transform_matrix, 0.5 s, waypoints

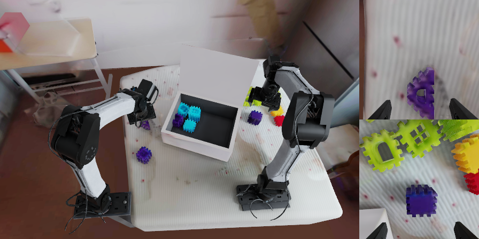R 346 -365 98, 8 -5 -100, -44 -90 1, 79. L 353 159 60, 34 7 -94, 23 -97 1, 68. Camera -172 22 865, 53 -3 -85, -7 -100 -1
right matrix: 0.892 -0.444 0.080 0.346 -0.442 -0.896 -0.046 -0.365 0.092 0.006 -0.996 0.098; gripper: 0.079
left matrix: 0.913 0.230 0.338 0.353 0.219 -0.973 0.071 0.159 0.345 0.009 -0.939 0.060; gripper: 0.068

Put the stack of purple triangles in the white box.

right matrix: 0.893 -0.444 0.078 0.346 -0.441 -0.896 -0.053 -0.365 0.094 0.013 -0.995 0.098
left matrix: 0.921 0.232 0.312 0.353 0.218 -0.973 0.081 0.160 0.323 -0.006 -0.947 0.020
